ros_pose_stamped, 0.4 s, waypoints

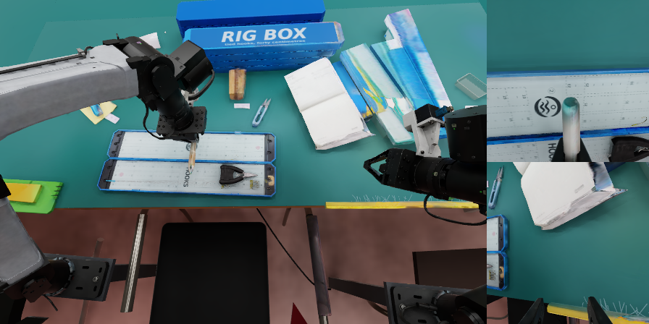R 256 -259 112, 44 36 -82, 0 -92 -40, 40. L 328 143 60, 2 -7 -100, 2 -100 7, 9. Camera 57 -23 568, 39 7 -92, 8 -100 -5
right_pose: {position: {x: 0.2556, y: -0.2592, z: 0.1117}, orientation: {x: -0.953, y: 0.046, z: -0.224, w: 0.200}}
right_gripper: {position: 0.0396}
left_pose: {position: {x: 0.3282, y: 0.1433, z: 0.0597}, orientation: {x: 0.999, y: 0.012, z: 0.007, w: 0.037}}
left_gripper: {position: 0.0094}

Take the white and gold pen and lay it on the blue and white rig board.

right_pose: {position: {x: 0.2447, y: -0.3256, z: 0.0965}, orientation: {x: -0.969, y: 0.010, z: -0.207, w: 0.134}}
right_gripper: {position: 0.0451}
left_pose: {position: {x: 0.3231, y: 0.1621, z: 0.0387}, orientation: {x: 1.000, y: 0.012, z: -0.006, w: -0.003}}
left_gripper: {position: 0.0000}
